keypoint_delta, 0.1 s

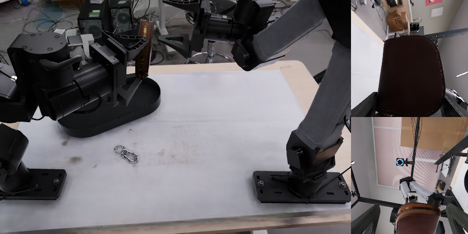R -20 282 582, -99 -13 1, -13 99 10, 92. L -67 299 454, 68 6 73, 16 -98 -7, 84. Camera 550, 0 71 71, 100 -1 0

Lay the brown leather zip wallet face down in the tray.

R514503510495507482504513506 L485505495497546511482504502
